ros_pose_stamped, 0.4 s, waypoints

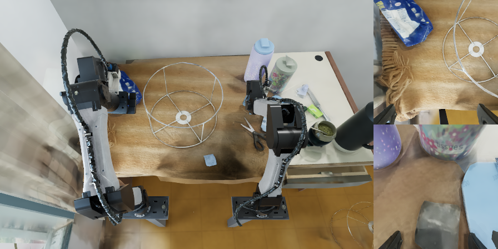R 474 -291 25, 55 -41 -73, -58 -81 2, 75. L 278 270 311, 49 -2 -87, -2 -100 0, 93. Camera -127 36 914, 48 2 -88, 1 -100 -2
right_pose: {position: {x: 0.4745, y: -0.2907, z: 0.0249}, orientation: {x: 0.888, y: -0.280, z: 0.345, w: 0.121}}
right_gripper: {position: 0.0755}
left_pose: {position: {x: 0.2777, y: 0.2697, z: 0.3105}, orientation: {x: 0.968, y: -0.012, z: 0.251, w: 0.005}}
left_gripper: {position: 0.0932}

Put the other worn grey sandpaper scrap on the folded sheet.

right_pose: {position: {x: 0.4649, y: -0.2893, z: 0.0072}, orientation: {x: 0.894, y: -0.274, z: 0.332, w: 0.126}}
right_gripper: {position: 0.0758}
left_pose: {position: {x: 0.2776, y: 0.2696, z: 0.3106}, orientation: {x: 0.968, y: -0.012, z: 0.251, w: 0.005}}
